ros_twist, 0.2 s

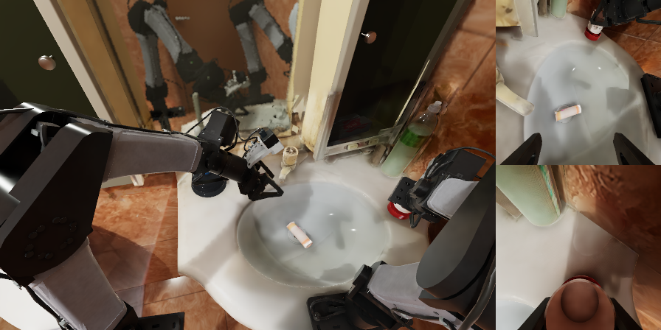R 219 -457 63, 46 -46 -76, -71 -70 -1, 53. L 273 -98 112, -9 -84 -53, -94 -10 32, 70. Camera -51 3 557, 66 -8 -75, -11 -99 0

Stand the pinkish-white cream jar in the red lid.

right_twist: {linear: {x: -0.001, y: -0.004, z: -0.013}, angular: {x: 0.00, y: 0.00, z: 0.00}}
right_gripper: {position: 0.049}
left_twist: {linear: {x: 0.000, y: 0.000, z: 0.000}, angular: {x: 0.00, y: 0.00, z: 0.00}}
left_gripper: {position: 0.070}
